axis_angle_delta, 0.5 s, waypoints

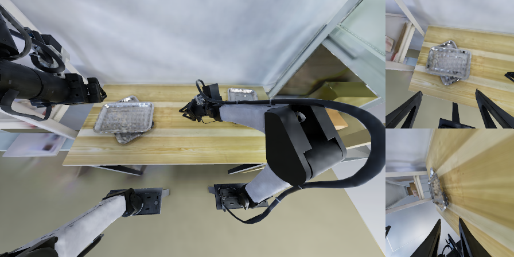R 393 24 106, 29 79 -54, -19 -50 -84, 30. L 308 307 316, 58 15 -80, 17 -98 -6, 92. Camera 56 3 567, 47 -5 -88, -5 -100 3

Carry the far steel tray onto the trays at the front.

right position: -2.6 -14.9 1.3; rotation: 0.00 -0.01 -1.00 31.1; gripper: 3.0
left position: 7.4 11.4 -4.0; rotation: 0.28 -0.24 0.93 37.5
